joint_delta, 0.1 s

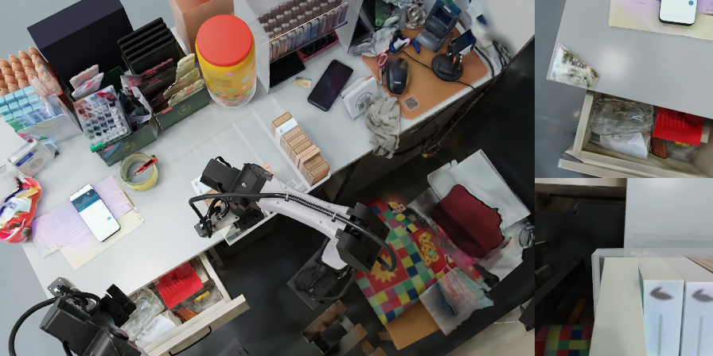R joints 16 82 68 -70 -11 -61, 241 -101 137, 5 22 -97, 98 -20 0, 23. L joints 12 77 98 -84 7 12, 276 245 298, 47 -2 -88, -1 -100 1, 92. Camera 3 46 1442, 19 -20 -96, -72 -70 1

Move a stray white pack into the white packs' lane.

R496505492528497496477
